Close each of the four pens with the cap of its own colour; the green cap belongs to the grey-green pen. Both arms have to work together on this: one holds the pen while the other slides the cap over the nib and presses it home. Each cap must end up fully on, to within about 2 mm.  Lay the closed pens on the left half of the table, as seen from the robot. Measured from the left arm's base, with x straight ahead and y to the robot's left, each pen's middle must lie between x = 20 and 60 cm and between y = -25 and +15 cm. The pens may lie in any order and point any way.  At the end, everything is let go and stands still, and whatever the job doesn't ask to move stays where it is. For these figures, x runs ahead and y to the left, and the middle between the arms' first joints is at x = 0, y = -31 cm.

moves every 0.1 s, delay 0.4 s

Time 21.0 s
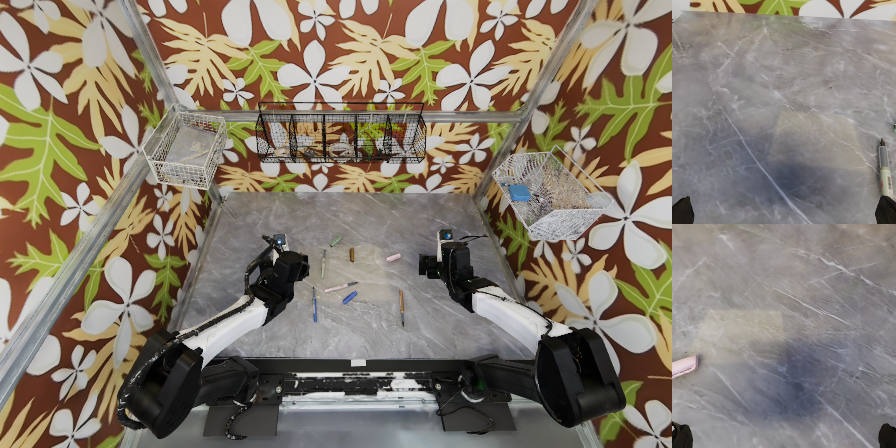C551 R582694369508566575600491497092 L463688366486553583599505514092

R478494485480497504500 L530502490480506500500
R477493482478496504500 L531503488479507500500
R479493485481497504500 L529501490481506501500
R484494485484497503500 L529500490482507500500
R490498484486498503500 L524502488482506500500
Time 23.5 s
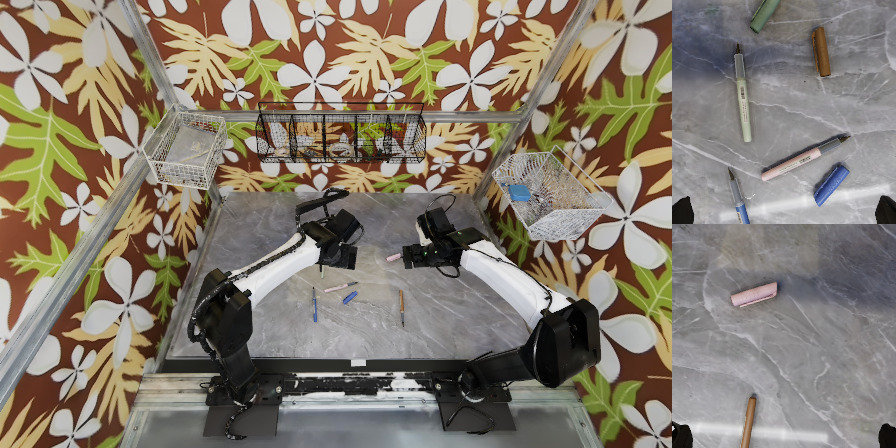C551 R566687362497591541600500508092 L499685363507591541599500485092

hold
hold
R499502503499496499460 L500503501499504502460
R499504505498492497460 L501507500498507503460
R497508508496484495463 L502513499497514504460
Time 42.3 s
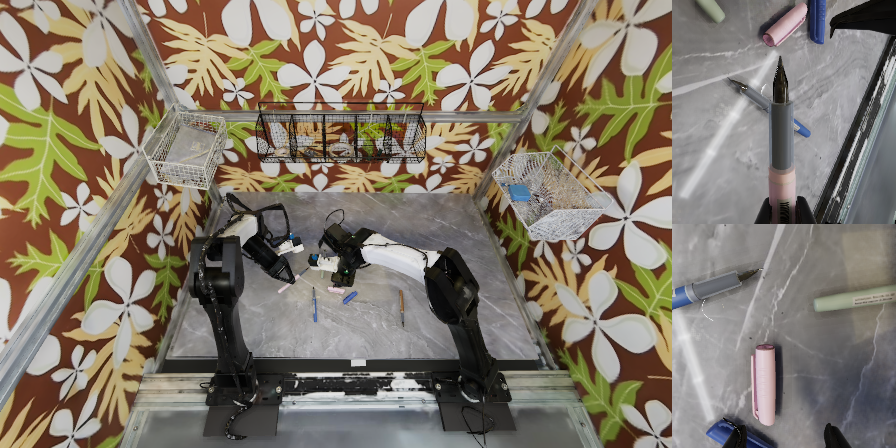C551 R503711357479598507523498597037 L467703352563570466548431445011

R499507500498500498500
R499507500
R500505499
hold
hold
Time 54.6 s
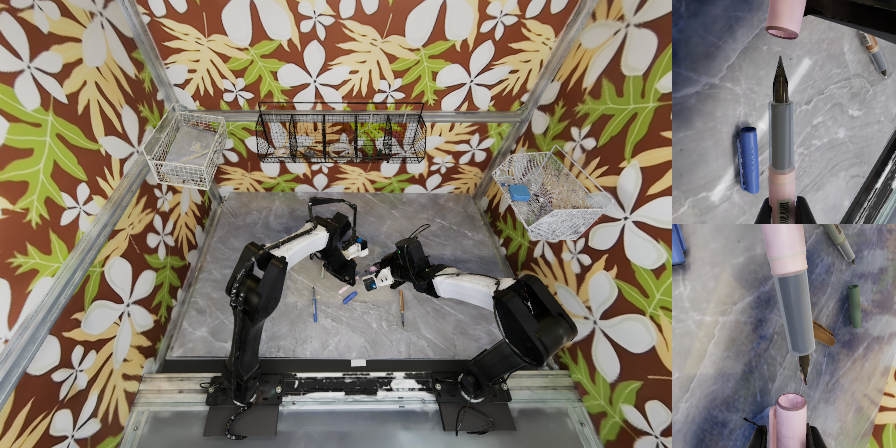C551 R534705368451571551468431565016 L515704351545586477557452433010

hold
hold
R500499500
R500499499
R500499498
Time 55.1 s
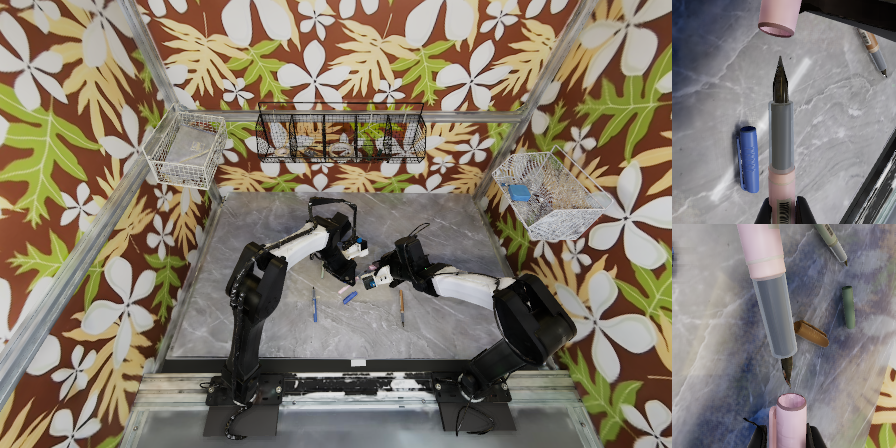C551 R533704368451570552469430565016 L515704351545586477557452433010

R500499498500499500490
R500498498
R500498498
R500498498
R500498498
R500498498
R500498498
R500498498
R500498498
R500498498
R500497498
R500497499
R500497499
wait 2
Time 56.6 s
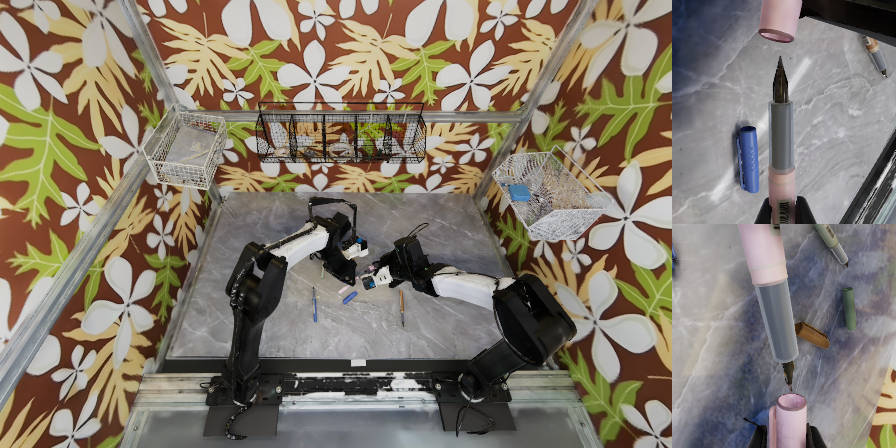C551 R533705368451570551468431565016 L515704351545586477557452433010

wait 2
R498501499
R496501498500499500490
R494501497500498500490
R494501496
R494501496500498500490
R493501496500498500490
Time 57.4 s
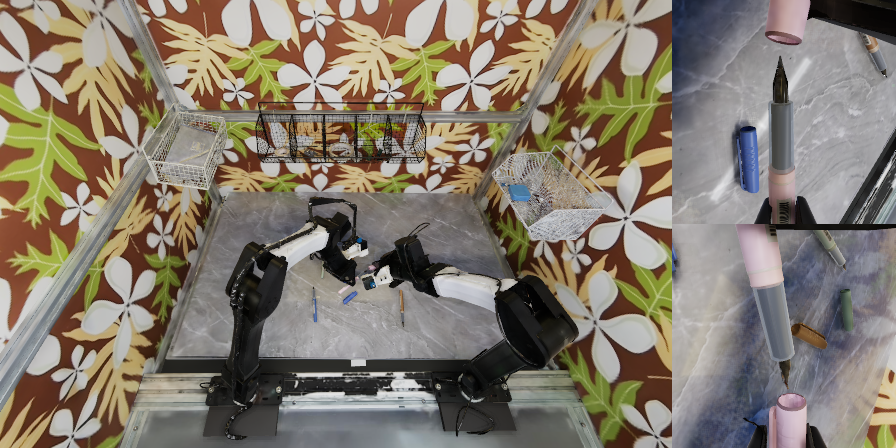C551 R533704367450570551468430564016 L515704351545586477557452433010

R494501496 L499500500
R496501497 L498500501
R497502498500499500490 L497500503
R498502499 L496500504500499501490
R498503499 L495500505
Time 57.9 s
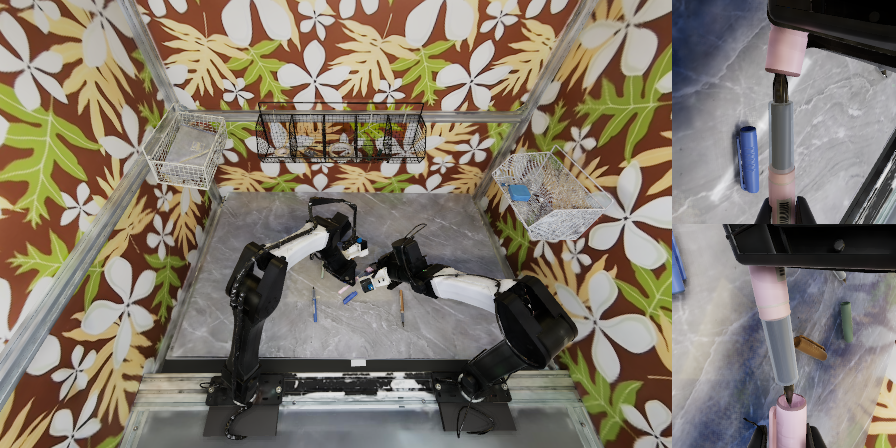C551 R530704365449570549466430563016 L515704351545586477557452433010

R497504498500499500490 L493501506500498500490
R496504498 L493501505
R496504498 L494501505
R495505497500498499490 L495502505
R495505496 L496502505
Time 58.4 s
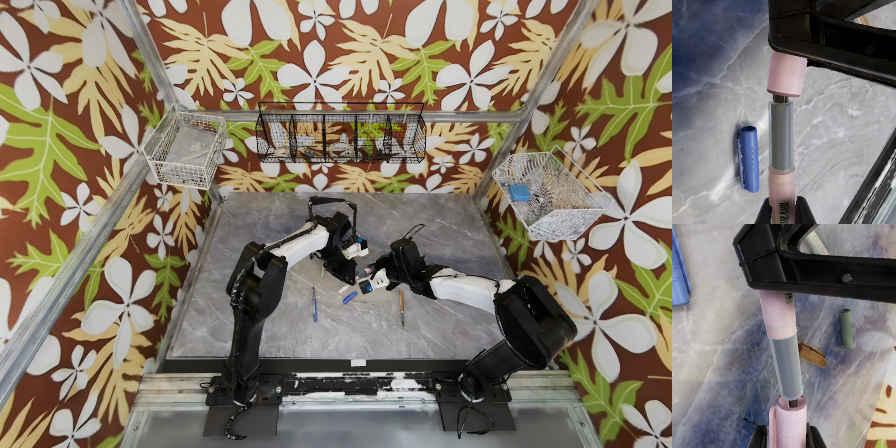C551 R529704365448570549465430563016 L514704352546586476557451434010

R495505496 L498502504
R496505496 L499502502502500501490
R497504497 L502502501502501501490
R497503497 L503502499502502501490
R497502498 L505502498503502500490
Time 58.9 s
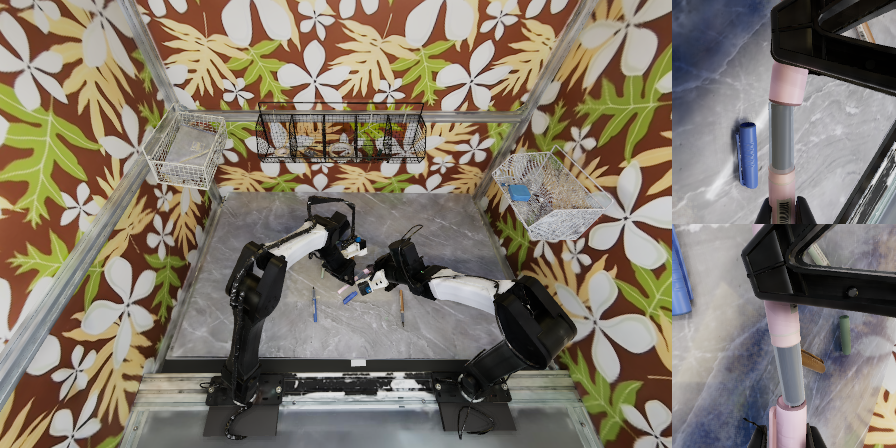C551 R528704364447570548464430562016 L514704351546585475557450435010

R498502498 L506502498503502500490
R498501498 L507502497503503500490
R498500498 L508502495503504500490
R498499499 L508502495502503500490
R498499500 L508502494502503500490
R497499500500499501490 L506501496
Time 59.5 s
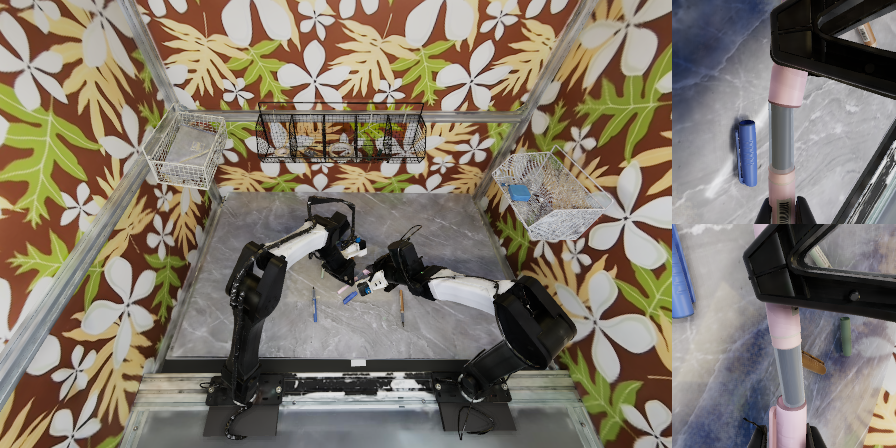C551 R527704363448570548464430562016 L514704351545585475557450435010

R496499500 L504501499
R496500500 L502501500501501499490
R496501500 L501501502
R497501501
R498501502
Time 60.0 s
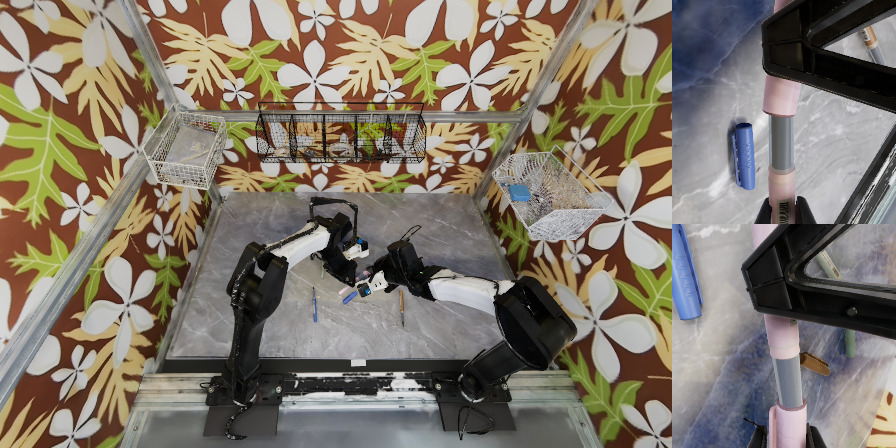C551 R527704363448571547463431562016 L515704350544586475557452434010

R499501502
R499501502
R499501502
R499501502
R499501502
R499501502
R499501502
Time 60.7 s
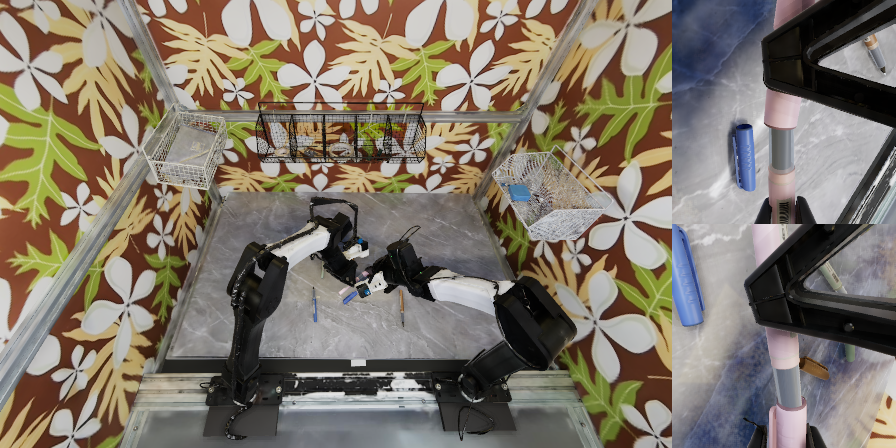C551 R527704362447571547463431562016 L515704350544586475557452434010

hold
hold
hold
hold
R499497501501495499490 L501499500
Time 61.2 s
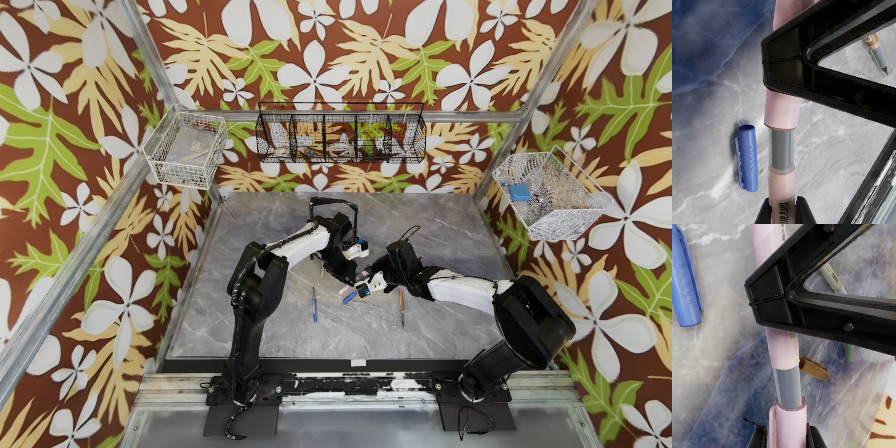C551 R526704362447571547463431562016 L515705351545586476557452433010

R497495502501490498490 L500499500501499500490
R494493501502486497490
R492492501501484497490 L499499500
R488493494500486498490 L499499500500499500490
R484493489499489500490 L500498501500499499490
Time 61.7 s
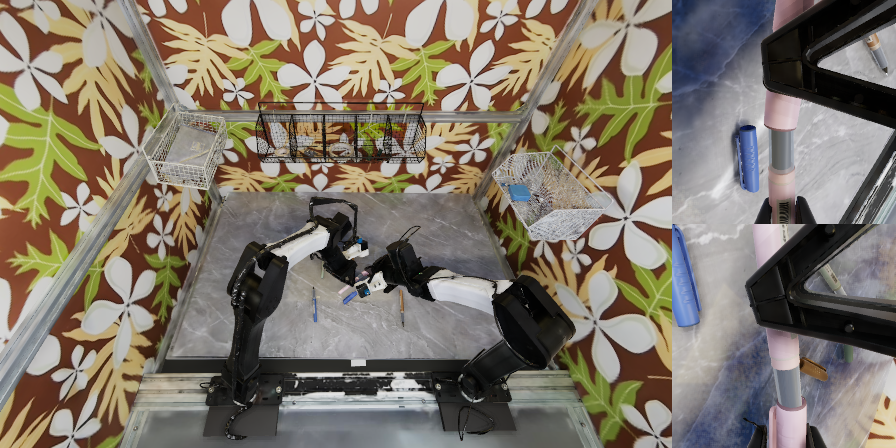C551 R526704362446570546461430560016 L515705351545586476556452433010

R480493484498491501490 L504496504502499497490
R477494480497491502490 L507495508504499496490
R478495479496491503490 L510493513506499494490
R477494477495490504490 L515491518509499492490
R476494475494489505490 L518489522511499490490
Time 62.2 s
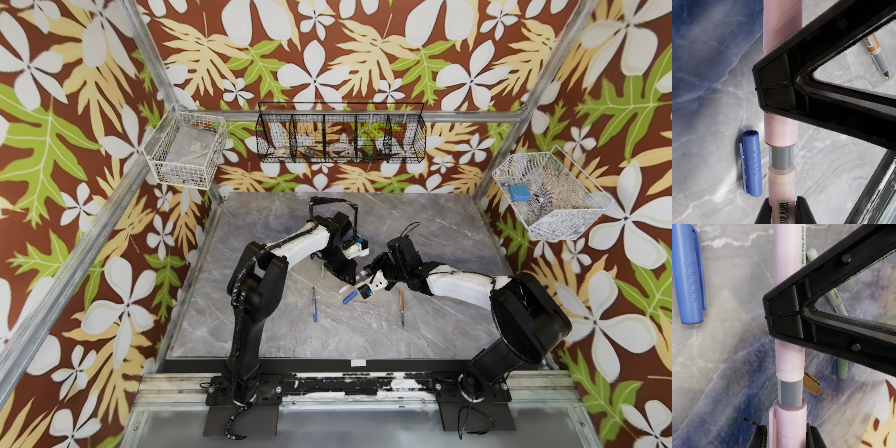C551 R523704362442571540453431554016 L515704352546586477556452432010

R472494471493487506490 L523487527513499488490
R473494471493487506490 L523487527513499488490
R473494471493486506490 L522487527513500488490
R473494471493486506490 L522487527513500488490
R473494471493486506490 L522487527513500488490
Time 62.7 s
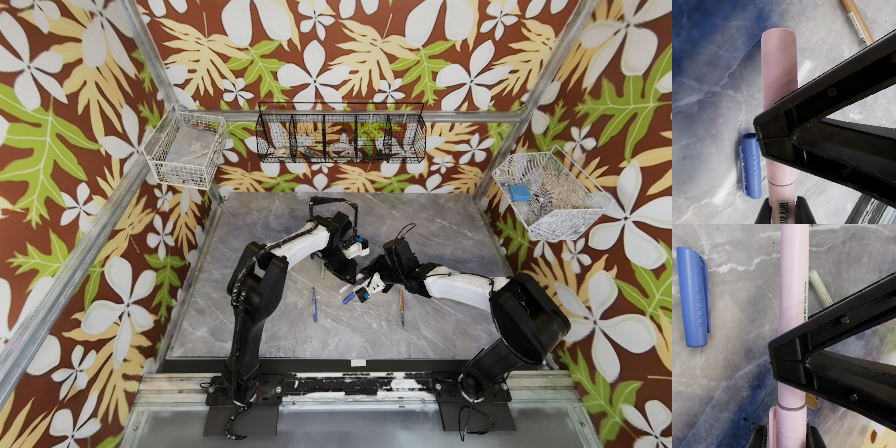C551 R522704360442571539452431554016 L515704352546586477556452432010

R478494477495489505490 L517490521510499491490
R482494482496491504490 L513492515508499493490
R485494485497493503490 L509493511506499495490
R486494487497494502490 L508494510505499495490
R488494489498495502490 L505495507504499497490
R490494491498496502490 L503496505502499498490
R492494493499497501490 L502497503
R493494495 L500498500500499500490
R495494497500498500490 L498499498
R497494499500499500490 L496500496498499501490
R496494499 L496500496
R496494498 L496500496
R496494499 L496500496
R496494498 L496500496
R496494498 L496500496
R496494498 L496500496
R497494499 L497500497
R497493501 L497499498
R498493502 L498499500
R498493503 L498499500
R498494503
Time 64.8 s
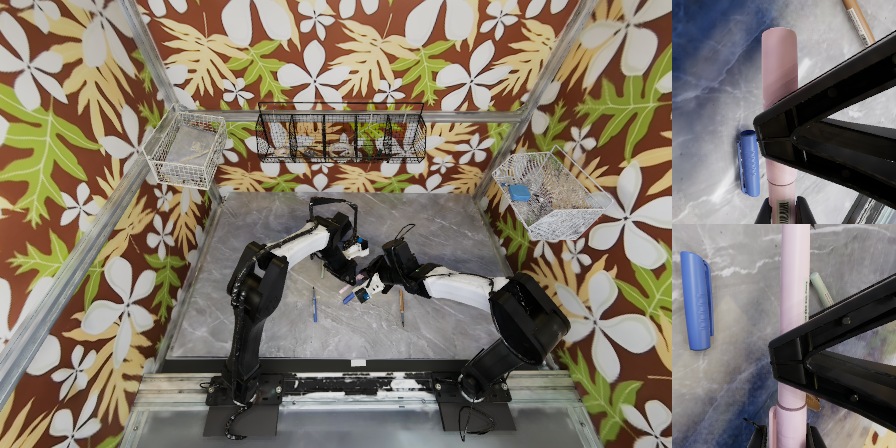C551 R522704359442572538451432554016 L515705351546586476556451433010

R499494503
R499495502
R499495502
R499496502
R499496502
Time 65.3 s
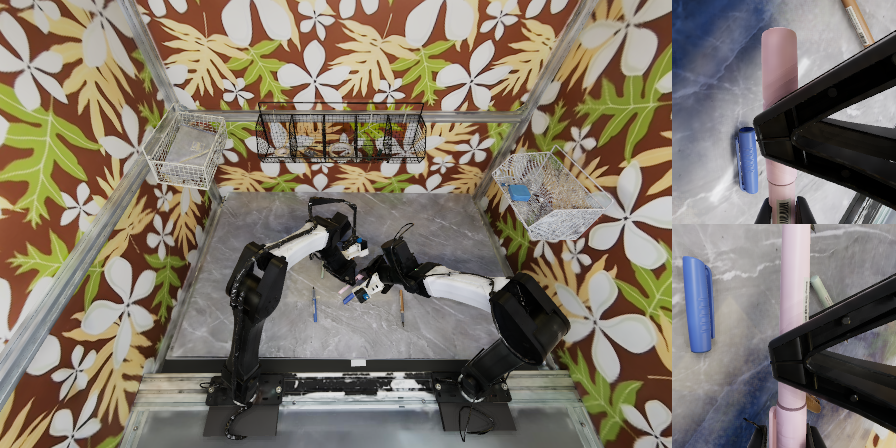C551 R521704359442572538451432554016 L515704351546585476556451433010

R500496502
R499496502
R500496502
R500496502
R499496502
R500496502
R499497502
R500497501
R500497501
R500497501
R499498501 L499502500
R499498501 L499502500
R499498501 L500502500
R500498501 L500502500
L499502500
L499502500
L500502500
R499498501 L500502500
R499498501 L500502500
L500502500
R499499501501500500515
R499499501501500500515 L500502500
R499499501501500500513
R501506499 L502500499
R502507499 L503499498
R502507498 L503499498
R509498493 L503499498
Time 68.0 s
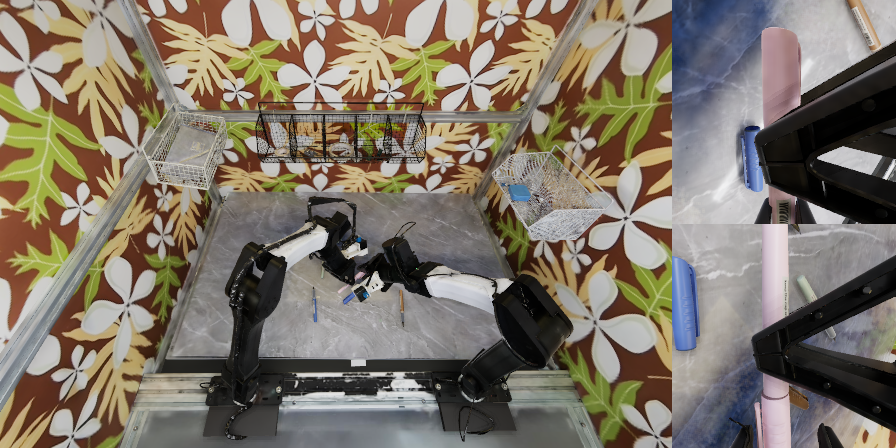C551 R521701360440570540452429552030 L514704352545587478557453433010

R517489488 L503499498
R514491496495502500529 L490500506501498502490
R509503503490503500529 L477499514503495506490
R509528502484503496515 L475495518505494506490
R509537512481507496500 L466496519505493509490
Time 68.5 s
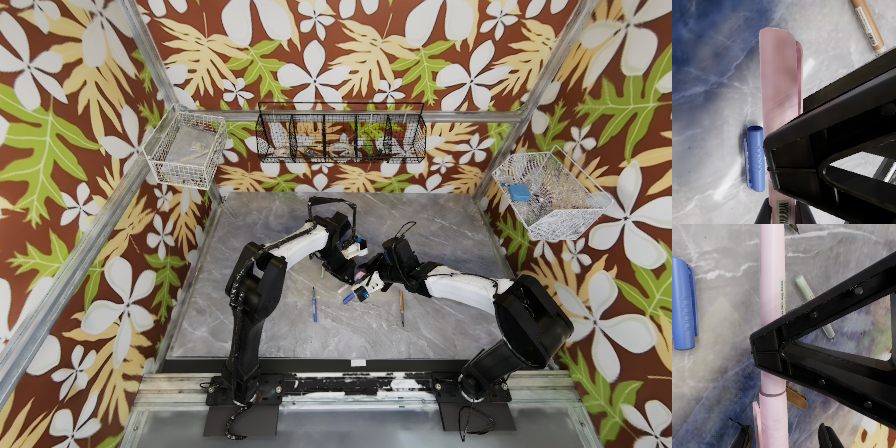C551 R521698360440569541453428551030 L514705352544587477558453433010

R507542513477507497500 L461495523507492510490
R504546515474507498500 L454494530510490511490
R506546505475506497500 L461493526510492509490
R507547502473506497500 L460490523511492509490
R505549502471506497500 L457487521512491509490
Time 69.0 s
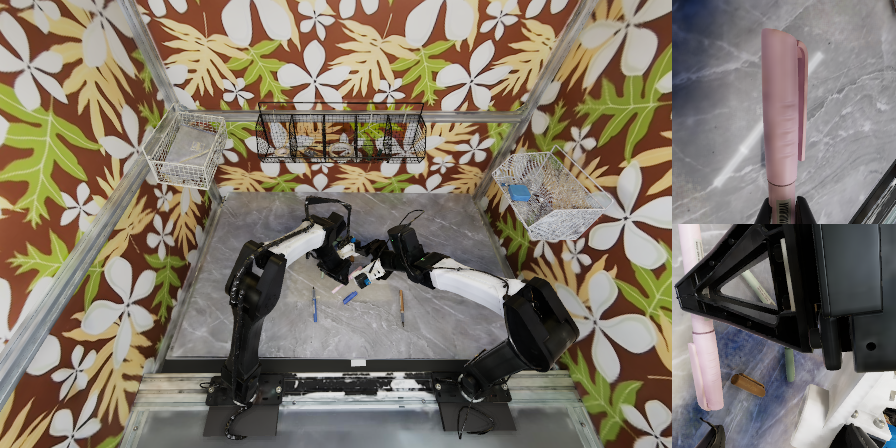C551 R519690369435562543461424551059 L507708355538590479565457437010

R504551509469507498500 L451485523514490510490
R507551501471506496500 L460482523514491508490
R507552498469506496500 L460482519515491508490
R504551498468506497500 L457484514516491509490
R502553504467507498500 L450485510516489510490
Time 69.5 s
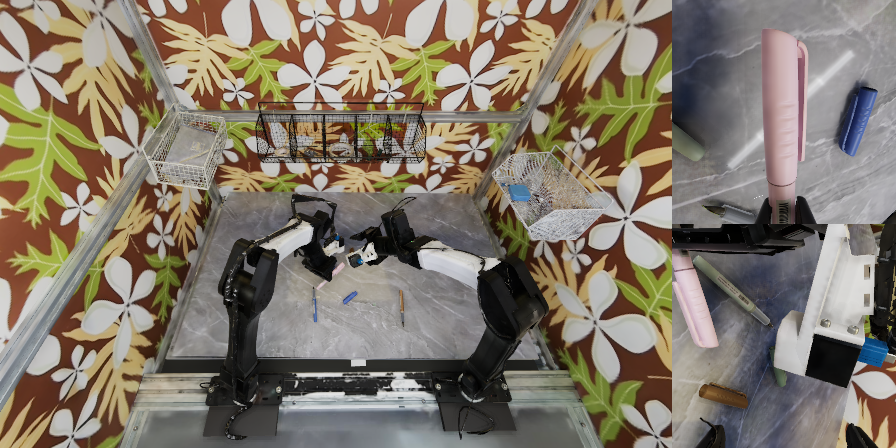C551 R515691382433562540470428562059 L491711359528595485576469444010

R507554496469506496500 L458483514515490508490
R506555495468506496500 L461490515517489508490
R503554497466506496500 L461499513518489508490
R499554504465507497500 L456505509518487510490
R505554494468506495500 L466498516517490508490
